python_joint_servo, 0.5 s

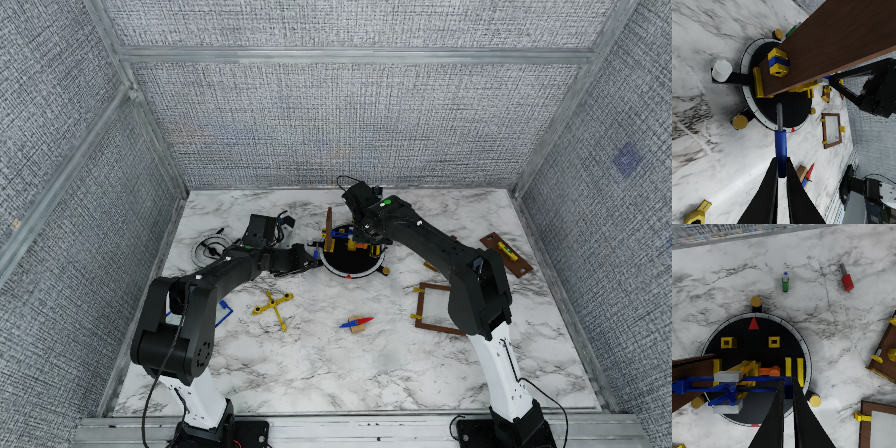R joints 35 131 119 -55 20 38, 471 -45 111, 50 -7 -87, -14 -99 1, 8. L joints -12 100 60 -14 36 -22, 388 120 102, 35 -68 -65, -18 -73 66, 10. Camera -119 60 885, 63 0 -78, -1 -100 0
right.servo_j([0.608, 2.288, 2.079, -0.960, 0.351, 0.669])
right.gripper.move(0.008)
left.servo_j([-0.202, 1.752, 1.053, -0.242, 0.635, -0.382])
left.gripper.move(0.010)

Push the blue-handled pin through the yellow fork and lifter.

right.gripper.move(0.000)
left.servo_j([-0.219, 1.871, 1.224, -0.381, 0.658, -0.466])
left.gripper.move(0.000)
